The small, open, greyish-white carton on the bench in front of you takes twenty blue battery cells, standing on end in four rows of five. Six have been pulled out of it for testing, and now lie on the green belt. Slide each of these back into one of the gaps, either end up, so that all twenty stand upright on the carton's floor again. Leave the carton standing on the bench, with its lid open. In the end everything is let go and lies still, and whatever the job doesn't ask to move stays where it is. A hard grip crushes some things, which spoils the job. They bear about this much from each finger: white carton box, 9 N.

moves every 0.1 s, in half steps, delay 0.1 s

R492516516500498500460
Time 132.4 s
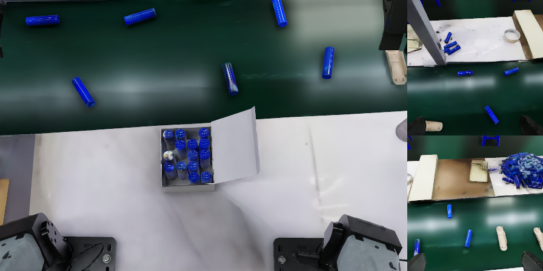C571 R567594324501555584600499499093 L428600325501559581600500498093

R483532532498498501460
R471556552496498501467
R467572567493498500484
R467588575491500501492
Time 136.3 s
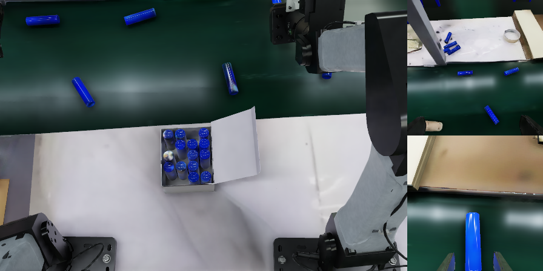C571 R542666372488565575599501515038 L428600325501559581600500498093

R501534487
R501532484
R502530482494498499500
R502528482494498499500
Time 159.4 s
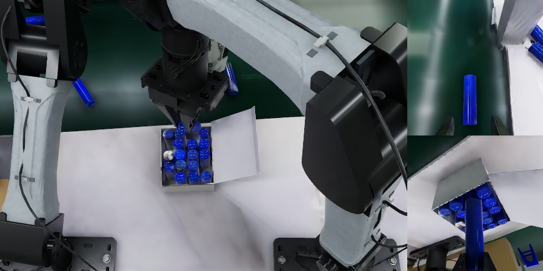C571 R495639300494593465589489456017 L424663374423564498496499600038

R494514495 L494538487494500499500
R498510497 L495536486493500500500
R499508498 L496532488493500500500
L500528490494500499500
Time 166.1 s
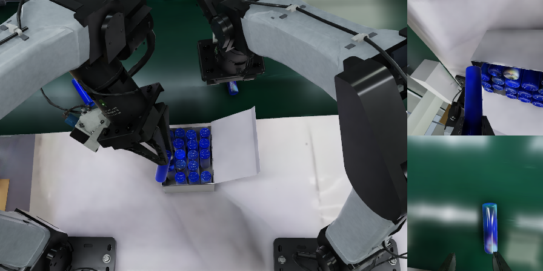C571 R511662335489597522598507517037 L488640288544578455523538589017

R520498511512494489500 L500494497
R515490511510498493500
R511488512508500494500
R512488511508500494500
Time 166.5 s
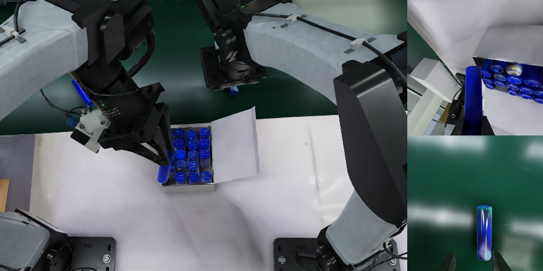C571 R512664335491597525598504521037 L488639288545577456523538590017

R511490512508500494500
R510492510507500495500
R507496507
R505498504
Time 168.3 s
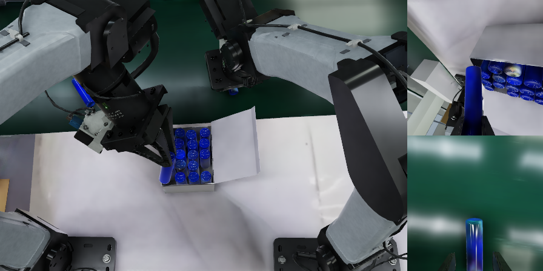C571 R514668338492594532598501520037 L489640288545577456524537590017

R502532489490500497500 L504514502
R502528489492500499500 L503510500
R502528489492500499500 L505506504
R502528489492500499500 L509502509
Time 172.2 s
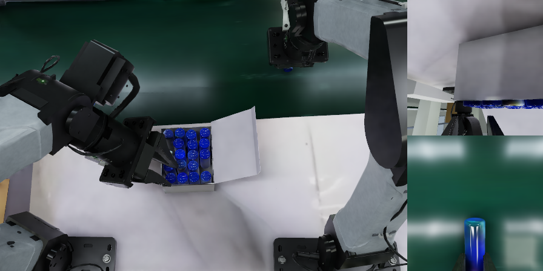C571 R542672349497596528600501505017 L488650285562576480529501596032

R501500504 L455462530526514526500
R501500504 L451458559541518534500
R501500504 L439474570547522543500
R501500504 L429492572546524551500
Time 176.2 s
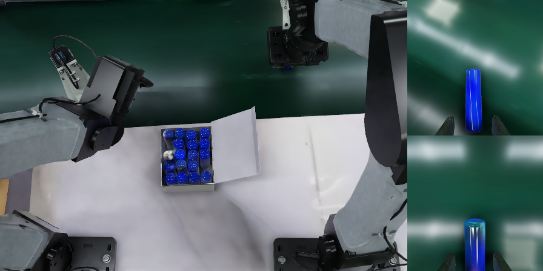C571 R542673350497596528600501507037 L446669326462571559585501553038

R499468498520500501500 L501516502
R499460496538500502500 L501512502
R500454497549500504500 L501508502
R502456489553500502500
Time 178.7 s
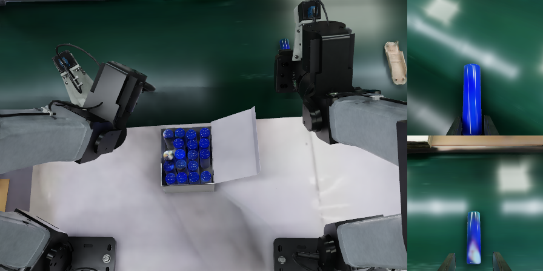C571 R543662345494566575600501508037 L446672327462571559584500554020

L500500500499502498494
L500500500499502498494
L502500499499502498494
R500496503 L504464502510502490490
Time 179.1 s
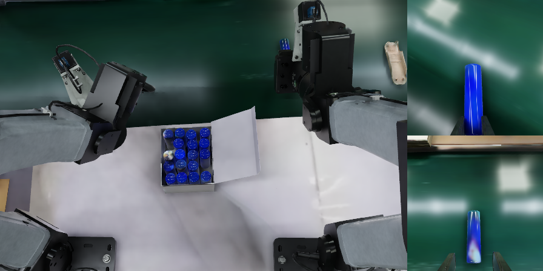C571 R543663345494566574600501508037 L446672327462571559584500554017

L505428507522502482490
R500496503 L530392518515510477490
R500498503 L553376526502518474490
L581382514481524469490
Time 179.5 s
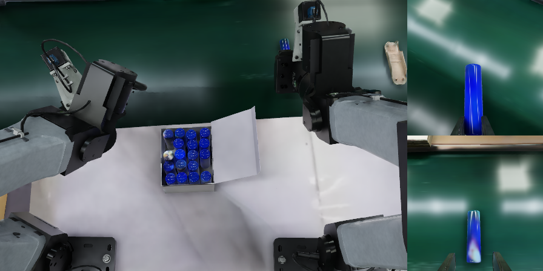C571 R543663345494566574600501508037 L447664324468572561586495551017

L602384502470528465490
L612402475461528462490
L623412460454528456490
L629420451452522453490
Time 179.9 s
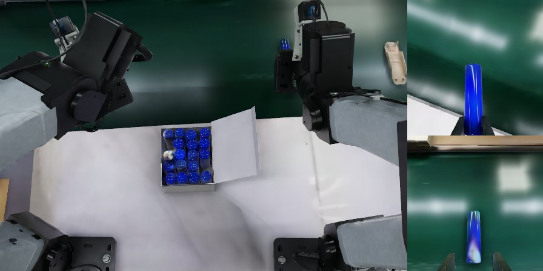C571 R543662345494566575600501508037 L458649319484588544592497539017

L633428445449520453490
L636436433449518453490
L637440420447516452490
L631452415447514452490
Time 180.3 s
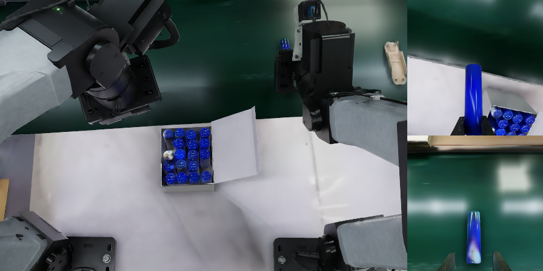C571 R543662345494566575600501508037 L476639308504599515595491529017

L625458414445512453490
L610474420447510456490
L597484429451510459490
L574492448460506464490
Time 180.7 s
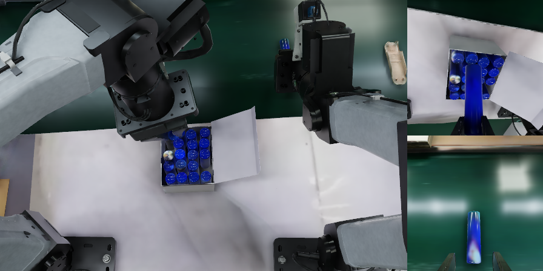C571 R543662345494566575600501508037 L492636295523597487595481524017

L554498459466506470490
L540510467476506480490
L527526466480508492490
L519520475485506496490
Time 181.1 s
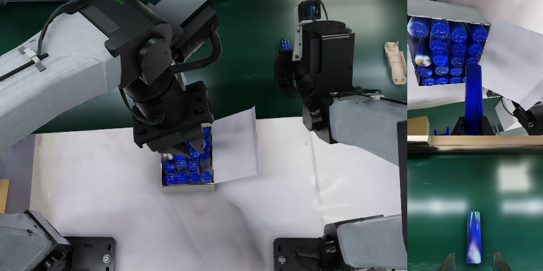C571 R543662345494566575600501508037 L499637289533590473593473525017

L513508484490504497490
L510498493495502496490
L510496493495502496490
L508496494495500496490
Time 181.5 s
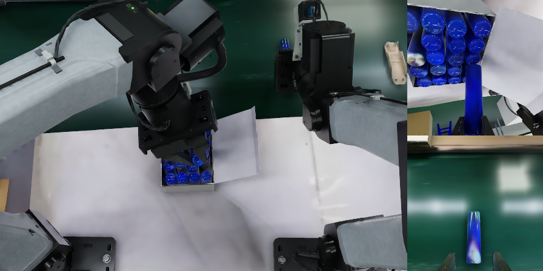C571 R543662345494566575600501508037 L499639287532590469594475524017

L509496496495500496490
L508498497
L506498498
L504496499
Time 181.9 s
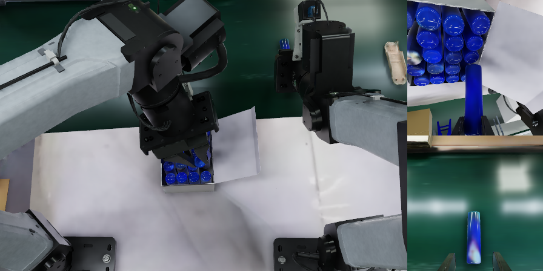C571 R543662345494566575600501508037 L500639287533589467594474524017

L503496500
L501496502
L501498502
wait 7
R500512500 L503500498500502500490
R498522501 L506504491500506500490
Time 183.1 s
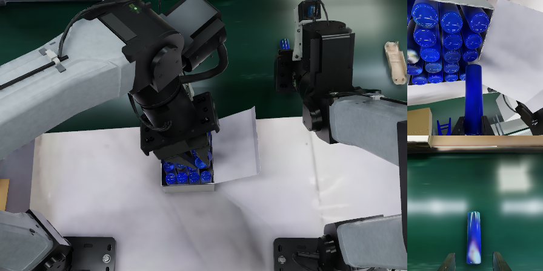C571 R543662346493566575600501508037 L500639286533588467593474524017

R499536496 L503508490
R500546490496502501500 L500510493
R501548484494502499500 L497512495
R503554476490502500500 L493514493
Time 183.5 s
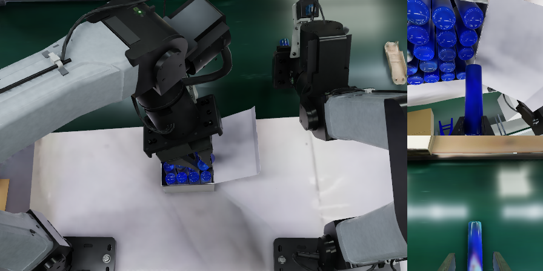C571 R543664349493563578600501508037 L501639286533588467594473522017

R503548473490502500500 L493514493
R503542473492502499500 L491514491
R503534476492502499500 L491514491
R503532476492502499500 L491514491
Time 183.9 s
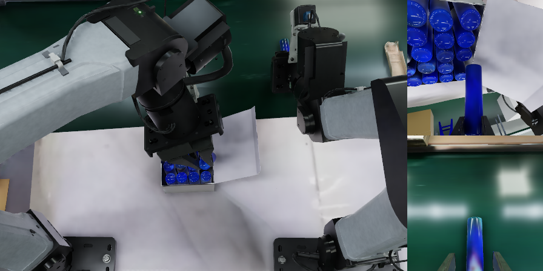C571 R543668348493563577600501508037 L502639286534588467594472522017

R503528476492502499500 L490514490496500505490
R503526476492502499500 L493510493
R504524475492502499500 L493506493
R505524477492502499500 L491504491
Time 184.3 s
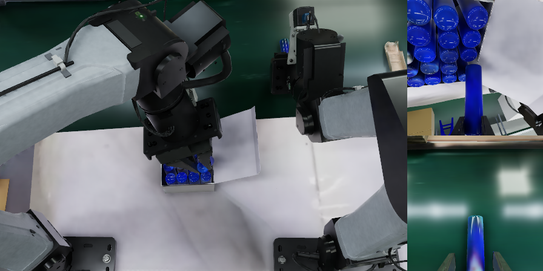C571 R542669348493563577600501508037 L501641285533588466594474522017

R505522477492502499500 L492504489
R505522477492502499500 L493500490
R503518480494502499500 L497496495
R502512489 L497494495
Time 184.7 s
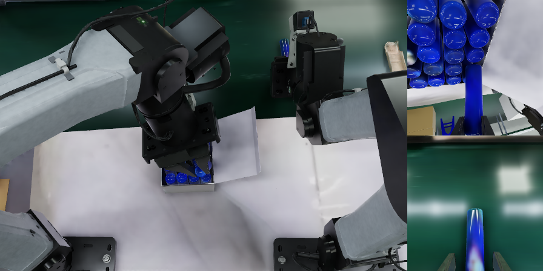C571 R543671347493565576600501508037 L500642284531588465594475522017

R501506494 L497494495
L497494495
L497494495
L497494495
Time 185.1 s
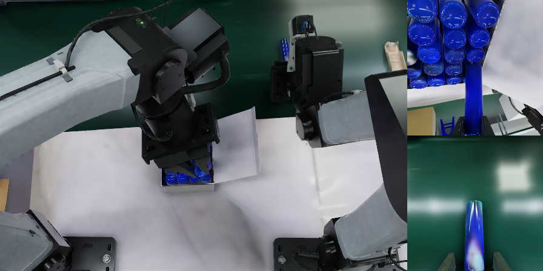C571 R543672345494566575600501508037 L500642284532588466594475522017

L498494497
L499496498
hold
hold
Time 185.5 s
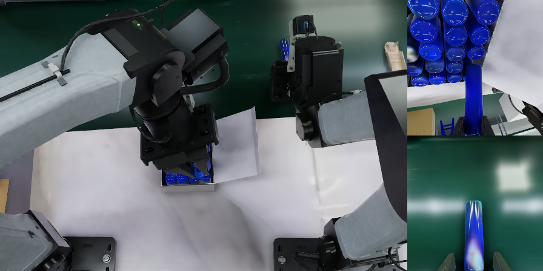C571 R543672345494566575600501507037 L500642283532589466594474522017

hold
L500502500
L500506500
L501510504491500501490
L502514510485500506490
L507516517474500508490
L509520520465500510490
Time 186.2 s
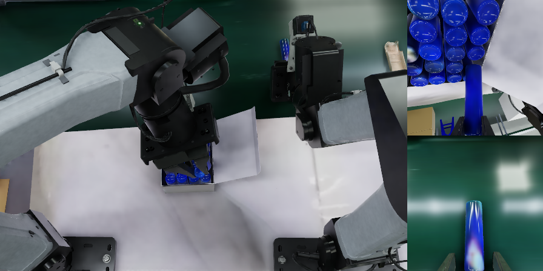C571 R543672345494566575600501507037 L500642284531588464594476523017

L511524522463502509490
L509524520463502509490
L512524521466502507490
L514524520469502505490
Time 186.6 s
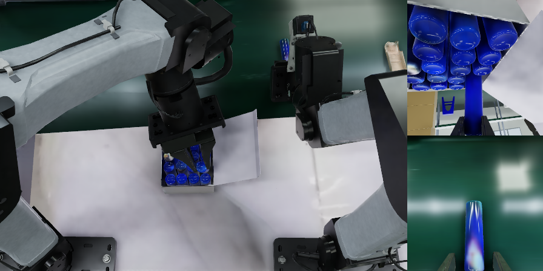C571 R543672345494566575600501507037 L500645286524582448596489527017

L513526518475502503490
L510528517478502501490
L509526516483500500490
L508522514487500499490
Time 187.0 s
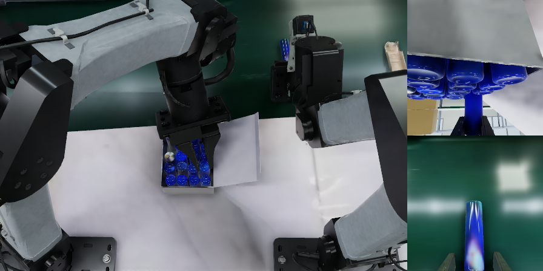C571 R543672345494566575600501507037 L501648287520575437596496527017

R500500500500500500472 L508516514492500499490
R500500500500500500472 L505510514
R500464503510500503487 L505508514496498498514
R499426506516500506493 L505508514497498500510
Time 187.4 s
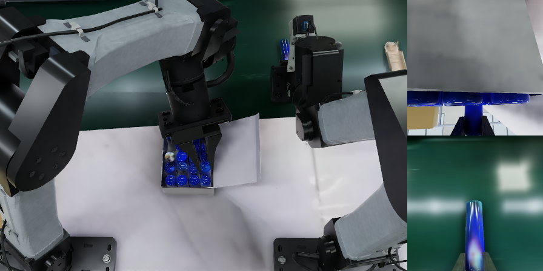C571 R543672345494566575600501507017 L502650287520573434596497526018

R479404505507498510493 L497488520501490502507
R458406503494494512493 L487468526505482507500
R437404501483492517490 L463454548511466512512
R427394498482494523490 L444446569522454517511
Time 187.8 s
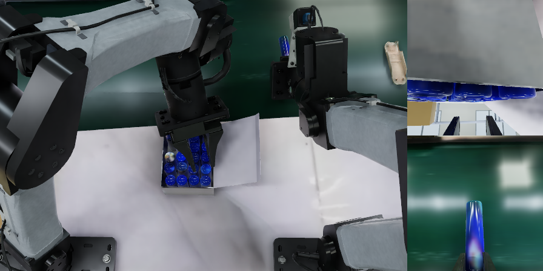C571 R540663342492570571600503509017 L500648288522572434595500531030

R418394482477496526490 L424452583528446519506
R411400467469498529490 L413466586527446525500
R406408454463500531490 L407484583524446527500
R404410448460504533490 L401496582524446530500
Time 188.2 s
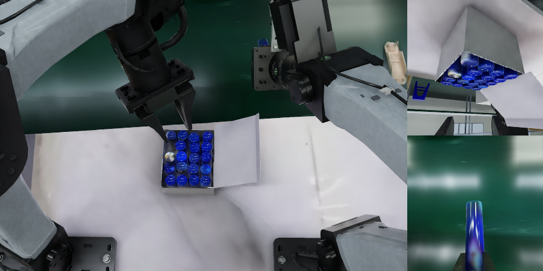C571 R529652334485584552599511510017 L490641300533580450582502557038

R404418433457506533490 L398500582524446530500
R403430424453508531490 L398502577522446531500
R401444416449510531490 L397504575520446532500
R402452413446512531490 L395506574519446531500
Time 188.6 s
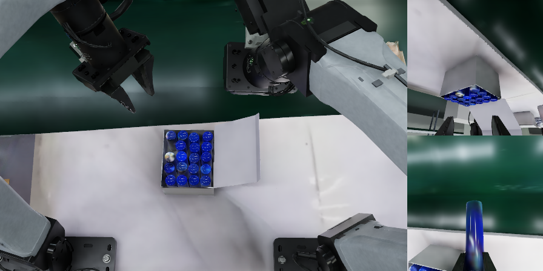C571 R515641321477593528597523504017 L475640313535588469562503578038

R401456408445512529490 L405504567518450529500
R398456408445512529490 L415500560518454526500
R402462410442512529490 L435494546516464523500
R407466414441512527490 L447492535514470520500
